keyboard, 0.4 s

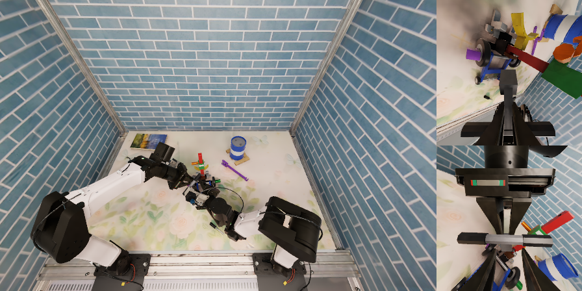R -82 664 323, -58 13 80, 58 -63 52, 40. L -112 662 343, 67 74 9, 61 -62 49, 12. Camera 801, 1 77 64, 100 -1 0

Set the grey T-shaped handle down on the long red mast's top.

L> x12
